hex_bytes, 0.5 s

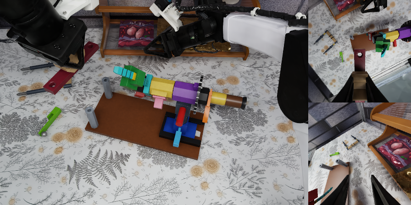R 0 461 530, -85 49 17, 37 33 87, 49. L -139 305 314, 15 95 26, 88 -1 -47, 26. Camera 590, 1 81 59, 100 -1 0

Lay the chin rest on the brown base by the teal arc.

8008008008008008007AB8447C48B381D7EE7B6FFF
